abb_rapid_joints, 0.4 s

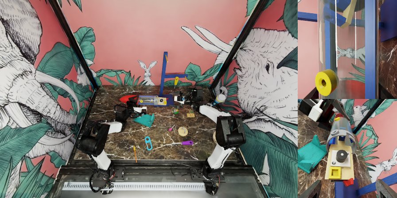R joints 7 104 69 6 -64 -62, 429 -101 208, 27 94 -22, 82 -10 56, 80. L joints -15 98 39 54 14 84, 441 134 182, 86 -50 -8, -13 -7 -99, 71. Camera -106 52 886, 62 0 -78, 0 -100 0
T_ROB_R: MoveAbsJ [7.3,104.2,68.9,5.9,-64.5,-61.9], vmax, fine, tool0;
T_ROB_R: g_MoveTo 80.1;
T_ROB_L: MoveAbsJ [-14.7,97.9,39.4,54.2,13.6,84.3], vmax, fine, tool0;
T_ROB_L: g_MoveTo 70.7;

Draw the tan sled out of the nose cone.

T_ROB_R: MoveAbsJ [6.8,111.1,77.0,-8.4,-71.1,-63.8], vmax, fine, tool0;
T_ROB_R: g_MoveTo 80.4;
T_ROB_L: MoveAbsJ [-14.7,97.9,39.4,54.2,13.7,84.3], vmax, fine, tool0;
T_ROB_L: g_MoveTo 30.2;
